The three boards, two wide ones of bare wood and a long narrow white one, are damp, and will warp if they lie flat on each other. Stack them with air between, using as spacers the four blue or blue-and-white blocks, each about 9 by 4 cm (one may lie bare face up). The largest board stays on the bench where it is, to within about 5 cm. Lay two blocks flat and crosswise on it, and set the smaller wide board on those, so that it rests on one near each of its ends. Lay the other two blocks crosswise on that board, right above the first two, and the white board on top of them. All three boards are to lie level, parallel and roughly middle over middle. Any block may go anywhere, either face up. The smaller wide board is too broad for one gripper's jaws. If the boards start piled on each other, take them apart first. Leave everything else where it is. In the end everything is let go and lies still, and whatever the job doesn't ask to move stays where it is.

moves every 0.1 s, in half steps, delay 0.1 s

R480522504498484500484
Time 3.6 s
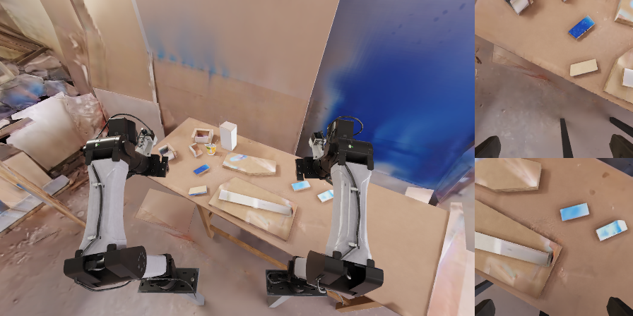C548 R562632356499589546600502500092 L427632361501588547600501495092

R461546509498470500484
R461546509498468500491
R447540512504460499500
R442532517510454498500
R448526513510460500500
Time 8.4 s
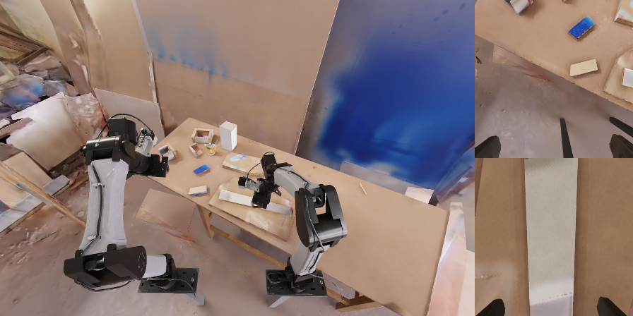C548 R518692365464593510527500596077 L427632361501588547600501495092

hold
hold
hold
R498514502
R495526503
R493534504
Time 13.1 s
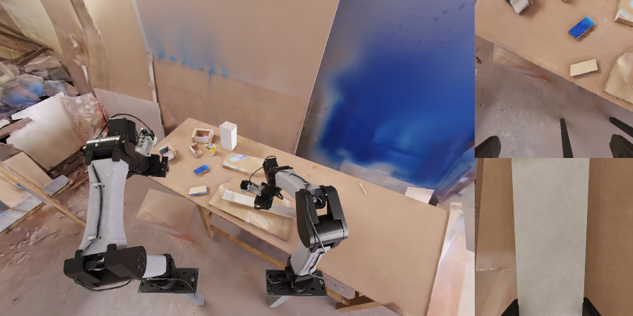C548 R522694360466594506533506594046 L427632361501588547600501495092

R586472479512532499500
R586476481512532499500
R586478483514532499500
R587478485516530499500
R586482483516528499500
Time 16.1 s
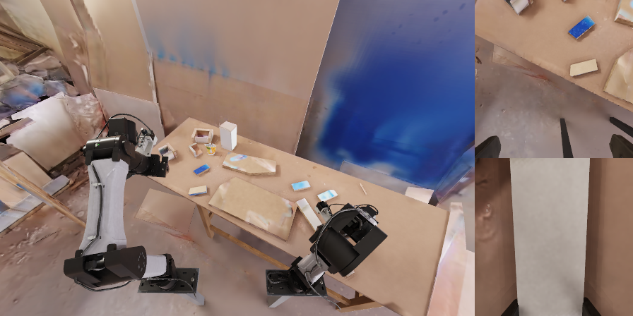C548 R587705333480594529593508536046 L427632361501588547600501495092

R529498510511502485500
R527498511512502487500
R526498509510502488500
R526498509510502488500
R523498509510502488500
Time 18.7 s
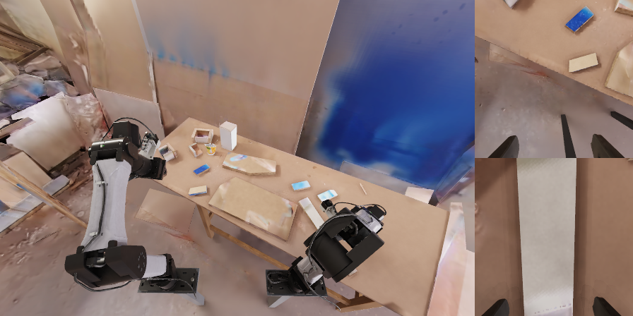C548 R592699334488593535594499534069 L427637362503590544599501490062

R505472534497544507500 L527558537502548498500
R512476545499554504500 L529562541502550498500
R522478553498558500500 L530564545502552498500
R533480558499562496500 L532566542504552499500
R543478564502564491500 L531564540504552499500
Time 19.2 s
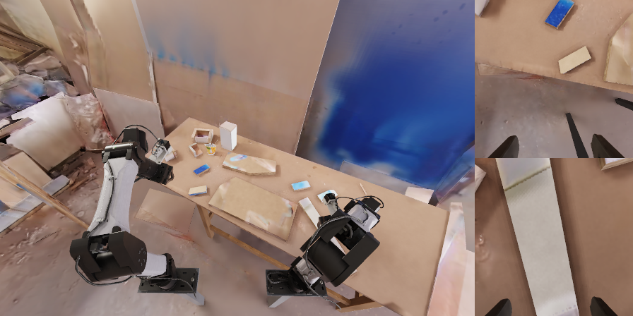C548 R591696338491593534599505511065 L430649367514591539594500467062

R547480567502566489500 L533564538504554499500
R547484567502566491500 L535564539503554497500
R547488567502568491500 L537568537502554498500
R547492567502568491500 L538568535502554498500
R546492568504568491500 L538568533502554498500
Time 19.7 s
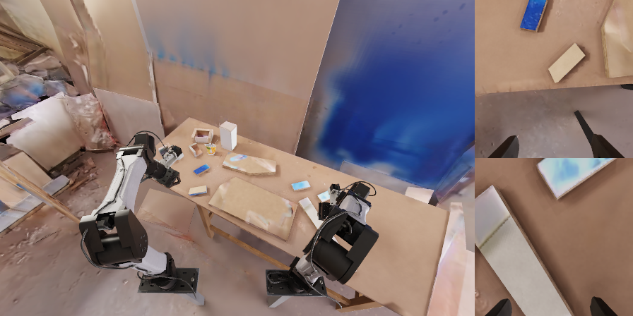C548 R594694348503594533597504478065 L434662373523592533582500443062

R548490569504568489500 L537568531502554498500
R548490569506568489500 L537570529500554498500
R548490571506568489500 L537572527499554496500
R546492570506568489500 L538572522499554496500
R546492570506568489500 L538570522499554496500
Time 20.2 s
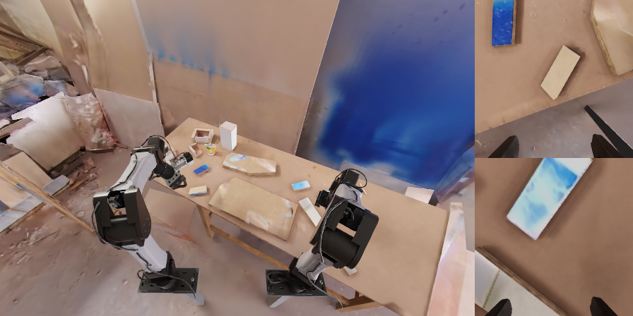C548 R597695358514595527584503446065 L438675379529593523563499422062

R544494568505568487500 L538568522499554496500
R537494549506552489500 L532546516501540496500
R534498542504548489500 L528538516503538495500
R531500538502544489500 L527528519505534495500
R528500543500542490500 L529534518503534495500
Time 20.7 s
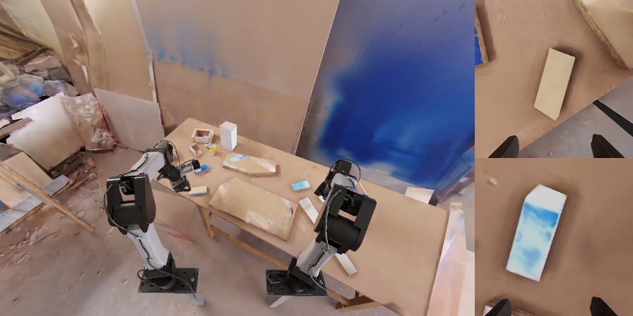C548 R602695366524595522564502423065 L441687382532594514543499410062

R519502531500532492500 L525528513501528494500
R517504521498528492500 L524522509501524494500
R518506517498526492500 L522516507501522494500
R519506520498524490500 L522516507501522494500
R517508521498522490500 L524518505499520494500
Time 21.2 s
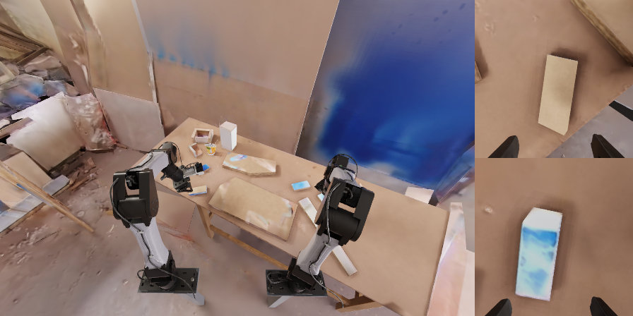C548 R604695371527594519551502414065 L443692384533594511532500405062

R515506521498522490500 L522518506499520494500
R515506521498522490500 L522518506498518492500
R515506521498520490500 L522520506499518494500
R514504515498516492500 L521514502496516493500
R513504512498512492500 L520508500496512493500
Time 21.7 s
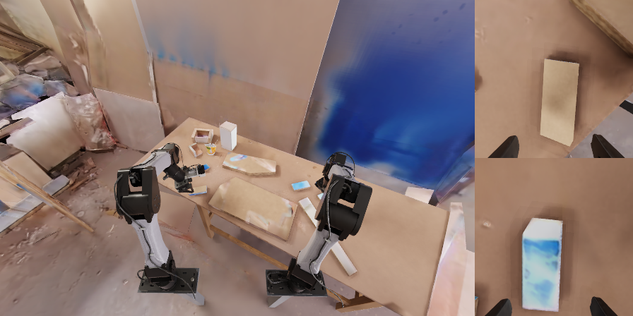C548 R605696373529594516542502409065 L444695385533594509525500403062

R510502510498510490500 L516504500498510492500
R510502510496508491500 L516502497496508493500
R510502510496506491500 L516502497496508493500
R511502512496504491500 L516502497496508493500
R508504508498504492500 L515502493496506493500
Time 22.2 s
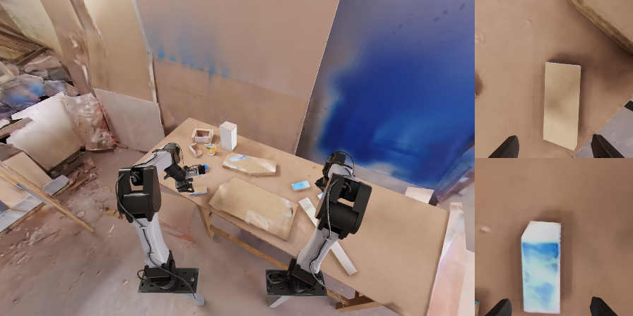C548 R605696373531594514540501408065 L445696386534594509522501403062

R507502505499504494500 L512502489495504495500
R507498503 L508502488495502497500
R505498505 L504502489
R501498504 L502502489
L500502492
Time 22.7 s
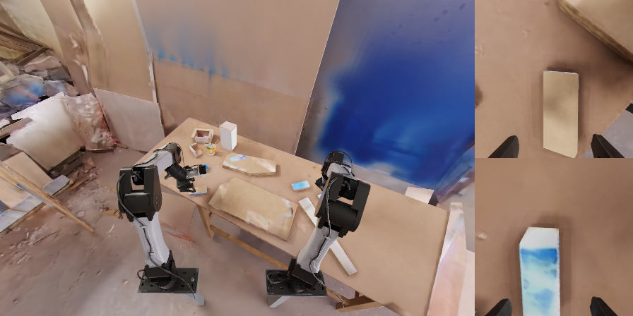C548 R606697374534593512538498407065 L447696386537593508520501402062

L499502494
L499502496
hold
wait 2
R504516507 L502516500
R505528511502498502500 L506528501
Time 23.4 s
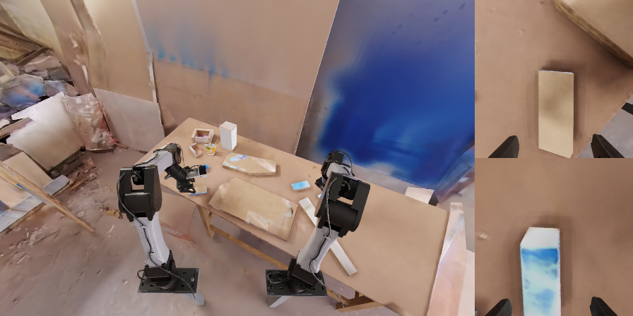C548 R606697374534593512538498407065 L447696385537593506520499402062

R505536513 L508538500
R504528509 L507534503
R502524508 L504532507
R501522506 L503526512504498501500
R501526504 L503528512
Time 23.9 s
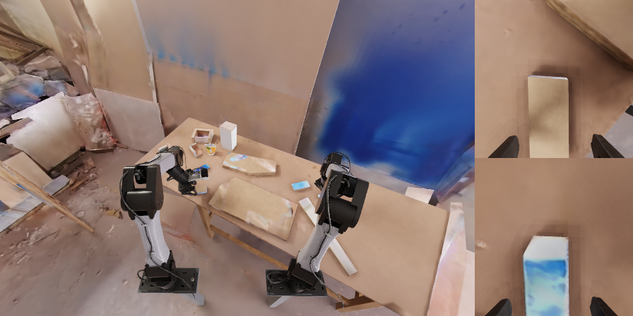C548 R607701376534593513538499407065 L448700384537593504518497402062

R500528502 L504530509
R498528502 L504528509
R498528502 L502528508
R498524500 L502524510504496501500
R498518498 L500520508504496501500
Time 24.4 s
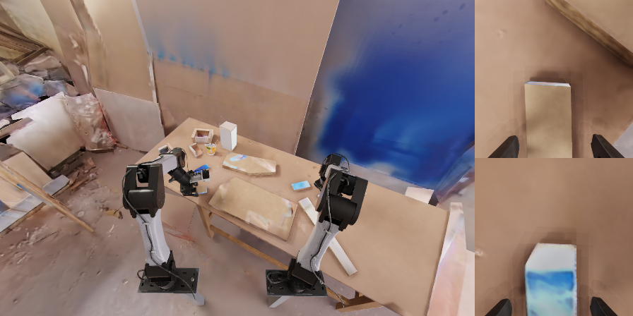C548 R608704378534593513538499407065 L449704384537593503517496402062

R497514497 L498514509504496501500
R497512495 L498512509504496501500
R497512495 L497512507504496501500
R494512493 L497512507504496501500
R494512493 L497510505
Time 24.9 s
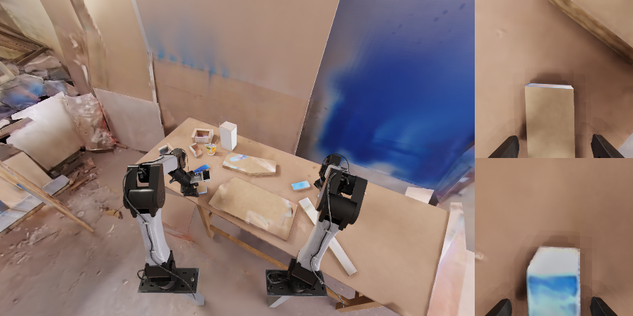C548 R608705378535593514538500407065 L450705385537593504517497401062

R494512491 L497504507
R496508493 L497502505
R499504496 L498500502
hold
hold
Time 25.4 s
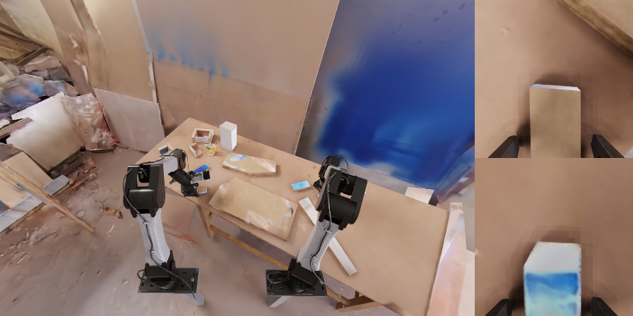C548 R607706378533593514538500408065 L449706385537593506518499402062

hold
R500500500500498500495 L498500498498500500495
R500500500500498500495 L498500498498500500495
R500500500500498500492 L498500498498500500492
R500500500500500500492 L498500498498500500492
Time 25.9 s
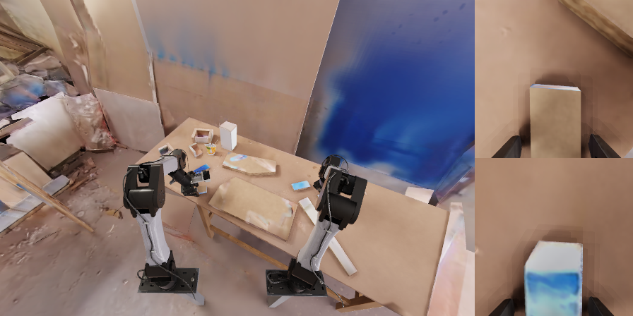C548 R607706378533593514539500408060 L449706385537593506519499402056

R500500500500500500492 L498500498498500500492
R500500500500500500492 L498498498500500502492
R500500500500500500492 L498498498500500502492
R500500498500500500492 L498498498500500502492
R500500498500500500492 L500498498500500500492
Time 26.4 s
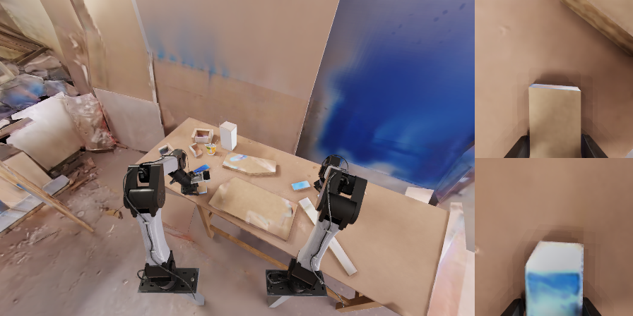C548 R607706378533593514540500408045 L449706385537593506519499402042

R500500500500500500492 L500498498500500500492
R500500498500500500492 L500498498500500500492
R500500498500500500495 L500498498500500500495
R500500498500500500495 L500498500500500500495
R500474498500500500506 L500472500500500500506
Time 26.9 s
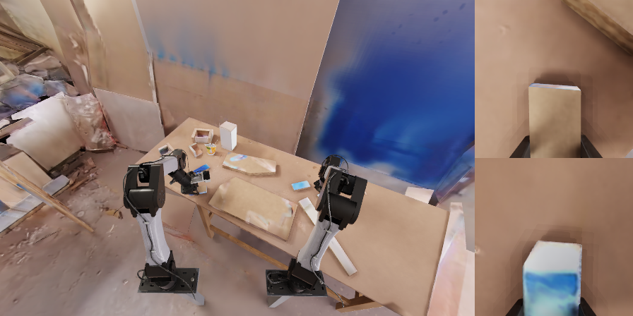C548 R607706378533593514540500408040 L449706385537593506519499402036

R500448498 L500446498
R469422488500488500500 L518424496500484500500
R441398482502478498500 L537406500504470501500
R422396478505472497500 L555410500506462501500
R407416475505470497500 L565428496504462499500
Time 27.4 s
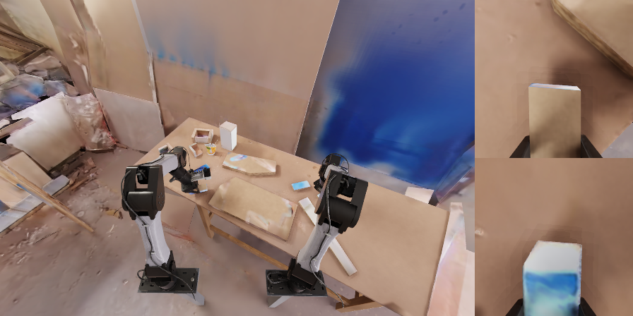C548 R604700376532594515544499410040 L452699385536593507525498403036

R408446473500472500500 L559456489500460498500
R409468469498474502500 L556474492500458500500
R411470468498474502500 L555476500504458499500
R412466472502476500500 L558468512510458500500
R412464474504476499500 L561466517514458499500
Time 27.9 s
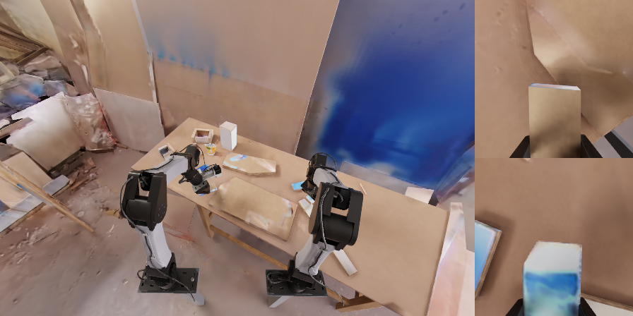C548 R586694370528594519560499420040 L464694379532594508544493411036

R412468474506476499500 L562468519516458499500
R416472471504478499500 L562470519516458499500
R418476471504478499500 L560472522516456497500
R418478471504480499500 L562474523518456496500
R419482468504482499500 L560474522518456496500
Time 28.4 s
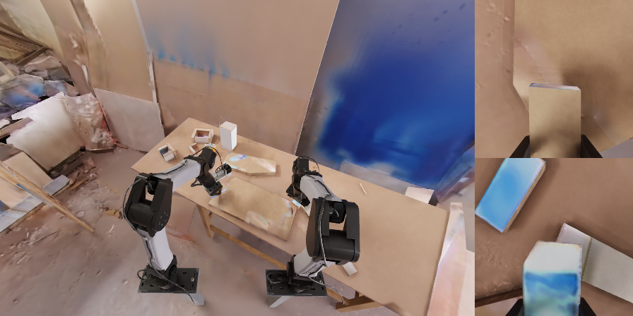C548 R568692365524594525574499433040 L477694377526595514562494422036

R419484468504484499500 L562476521520456496500
R421488468506484499500 L562476523520456496500
R426490469506486499500 L563480525520458496500
R437496473505488497500 L557488526517458494500
R449500482507490496500 L550498530517462494500
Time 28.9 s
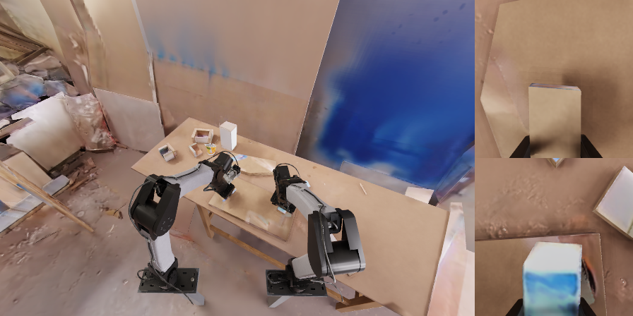C548 R550694359518594528585499447040 L488694374520596520577497437036

R462504486507494496500 L540504534517464494500
R470500494510496498500 L536506535515470495500
R474492504512498499500 L534504534515474495500
R482486510514500499500 L528498535515482495500
R490490512514502499500 L522500536517488494500
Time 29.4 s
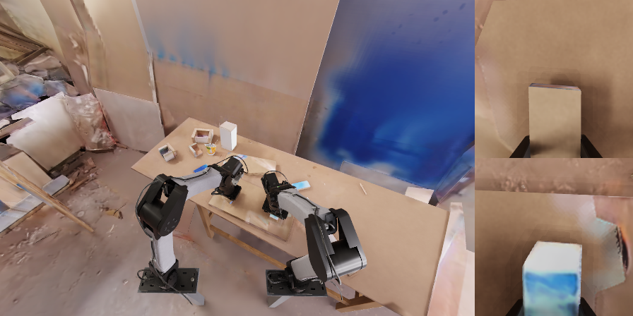C548 R542698354516595527589497455040 L493697373516596524587498450036

R499494515512504499500 L520500537517492494500
R501498514512506499500 L518504535515494495500
R501500516512506499500 L517512529513496495500
R501502514510506498500 L514516526513498495500
R501504514510506498500 L513516524514498497500
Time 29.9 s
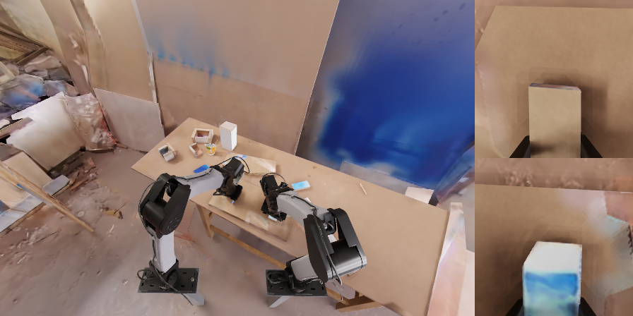C548 R541700354515595529590499456040 L494699375516595526588498453036

R501498514508506498500 L513508524512498497500
R502498510508504498500 L514502526513498495500
R502496508505504497500 L513502524511498495500
R501496506503504497500 L513502524512498497500
R501496506503504497500 L513500522510498498500
